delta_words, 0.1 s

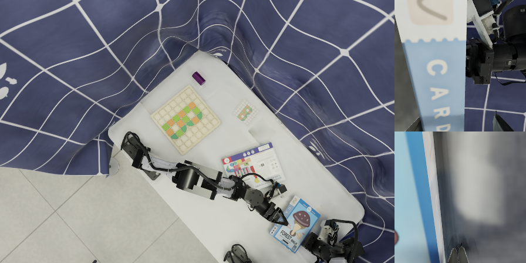R 436 1217 -276, -18 98 11, 77 21 -60, 0. L 326 1160 -194, 79 13 -60, 11 -99 -8, 61. Camera 1234, 0 99 13, 100 0 0

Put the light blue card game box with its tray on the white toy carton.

R up 3 away 2 tipaway 0 L left 1 up 3 away 1 tipright 1 close 1
